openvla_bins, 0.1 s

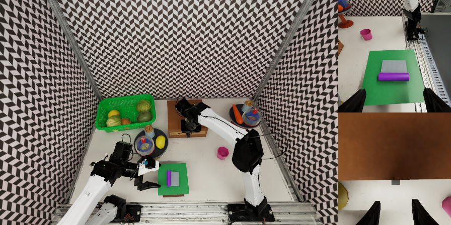R 112 99 894, 1 41 91, 100 -3 0, 44. L -50 266 688, 88 30 37, 0 77 -64, 81. Camera 892, -2 -63 -77

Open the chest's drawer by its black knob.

128 130 133 128 128 128 121 128 128 128 128 128 128 220
